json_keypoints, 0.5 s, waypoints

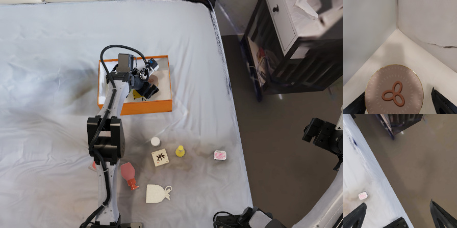R 220 -410 316, 41 -23 -88, -49 -87 0, 92. L 590 85 24, 36 -50 -79, -78 -63 4, 87. Camera 49 26 954, 39 -3 -92, -7 -100 0
{"right": {"points": [170.6, -382.0, 421.7, 247.4, -360.8, 315.9, 192.4, -458.2, 315.7]}, "left": {"points": [547.5, 144.3, 118.9, 548.4, 51.0, 26.3, 631.9, 118.4, 21.5]}}

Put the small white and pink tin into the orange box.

{"right": {"points": [170.6, -381.9, 421.7, 247.3, -360.7, 315.9, 192.4, -458.1, 315.6]}, "left": {"points": [529.7, 166.7, 219.8, 537.9, 71.7, 129.0, 622.3, 139.0, 130.5]}}
